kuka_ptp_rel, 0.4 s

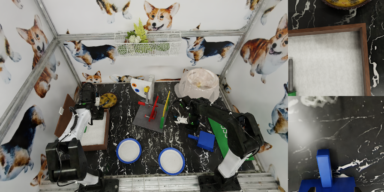R joints 21 99 69 -63 8 -40, 277 -222 71, -3 -15 -99, 89 -46 4, 37. L joints 5 85 64 -42 -3 8, 354 342 145, 45 9 -89, -2 -99 -11, 26. Camera -128 69 894, 63 -1 -77, -3 -100 -1

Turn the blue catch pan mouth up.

R: PTP_REL {A1 0.04, A2 0.14, A3 0.24, A4 -0.25, A5 0.11, A6 0.31}
R: GRIP(37.3)
L: PTP_REL {A1 4.55, A2 7.29, A3 5.46, A4 -6.03, A5 -2.81, A6 2.17}
L: GRIP(25.2)
